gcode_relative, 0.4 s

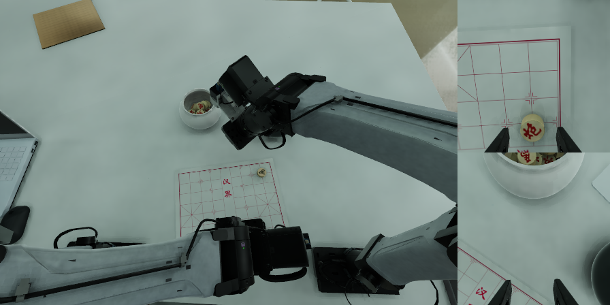R 313 -12 106, 29 28 -92, 69 -72 -1, 41. L 41 -68 42, 3 -27 -96, -99 -10 0, 45. Camera 58 -3 561, 40 1 -92, 2 -100 -1

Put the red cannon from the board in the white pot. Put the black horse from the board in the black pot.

T1 G91 G1 X-36.9 Y-37.0 Z-16.9 A-1.7 B1.4 C-0.1 S41.3
T2 G91 G1 X0.0 Y0.0 Z0.0 A0.0 B0.0 C0.0 S45.6
